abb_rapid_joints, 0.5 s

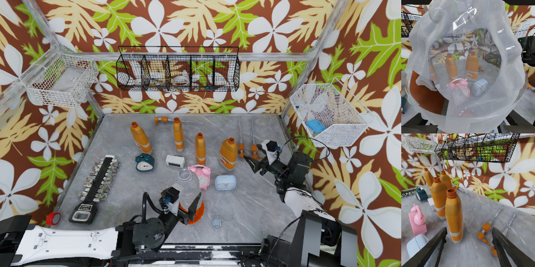R joints -20 76 30 30 -59 -16, 355 -279 182, 76 63 -17, 64 -77 1, 79. L joints -82 73 31 33 -50 -9, 175 -20 226, 84 -53 -10, -52 -85 4, 73. Camera -44 -58 800, 63 0 -78, 0 -100 0
T_ROB_R: MoveAbsJ [-20.1,76.0,29.6,29.6,-58.7,-15.6], vmax, fine, tool0;
T_ROB_R: g_MoveTo 78.8;
T_ROB_L: MoveAbsJ [-82.1,72.7,31.5,33.0,-50.2,-8.5], vmax, fine, tool0;
T_ROB_L: g_MoveTo 72.8;

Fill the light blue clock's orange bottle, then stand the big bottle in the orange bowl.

T_ROB_R: MoveAbsJ [-20.1,76.0,30.0,28.2,-58.5,-15.7], vmax, fine, tool0;
T_ROB_R: g_MoveTo 80.1;
T_ROB_L: MoveAbsJ [-83.4,74.4,28.4,36.3,-53.3,-7.8], vmax, fine, tool0;
T_ROB_L: g_MoveTo 60.5;
